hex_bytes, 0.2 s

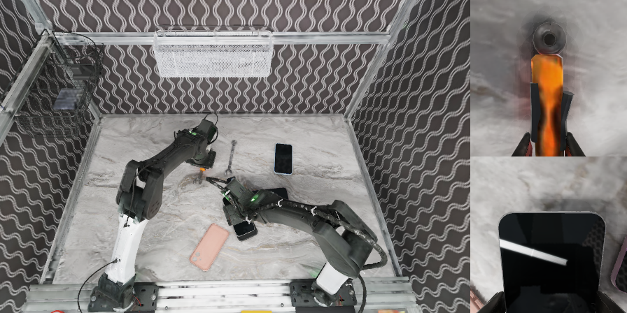R 30 897 363, -19 93 33, 91 4 40, 71. L -104 907 567, 4 96 27, 97 2 -22, 28. Camera 935, 2 83 55, 100 -2 0

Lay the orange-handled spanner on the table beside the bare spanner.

8027FB7FD8098068006018077FE8627F4804814F38
